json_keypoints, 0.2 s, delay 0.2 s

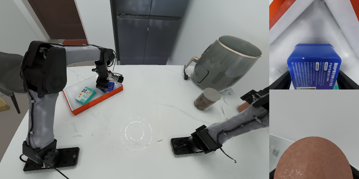R 153 -718 84, 26 -72 -64, -94 -34 1, 91. L 379 116 22, -2 1 -100, -99 15 2, 80. Camera -65 -4 568, 59 -9 -80, -9 -99 4
{"right": {"points": [122.4, -631.2, 161.2, 205.2, -698.8, 83.4, 100.9, -736.8, 84.6]}, "left": {"points": [381.3, 114.6, 141.6, 329.6, 124.1, 22.8, 428.1, 108.7, 20.5]}}

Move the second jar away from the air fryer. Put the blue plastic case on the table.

{"right": {"points": [123.3, -632.5, 161.7, 207.6, -699.4, 84.5, 102.6, -738.5, 85.1]}, "left": {"points": [381.7, 112.2, 140.6, 330.8, 121.3, 21.2, 430.2, 105.0, 20.0]}}
